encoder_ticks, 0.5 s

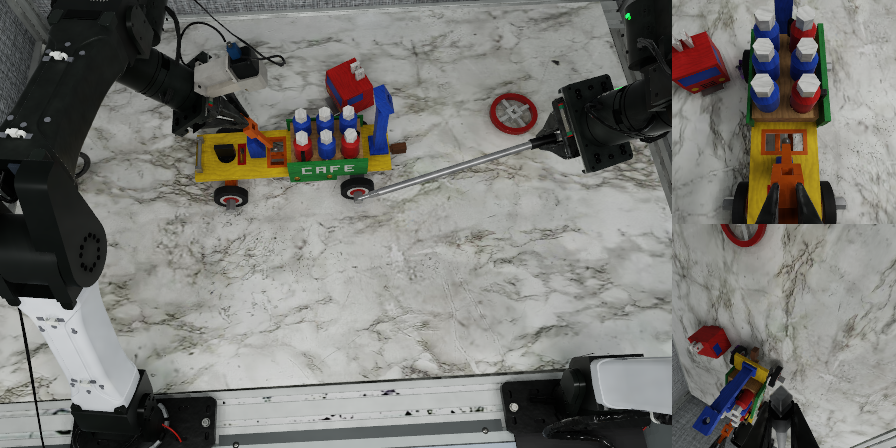R joints 0 83 82 -69 -17 75, 315 -257 217, 32 28 -90, -88 -26 -39, 14. L joints -6 117 107 -73 39 80, 401 152 168, 1 -64 -77, -100 -2 1, 11. Camera -24 27 790, 38 -1 -93, -5 -100 -1
2043,2987,2976,1265,1858,2896,14,1977,3382,3265,1212,2492,2955,11

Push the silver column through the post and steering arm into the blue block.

2003,3032,3150,1287,1911,2847,0,1977,3382,3264,1212,2495,2955,0
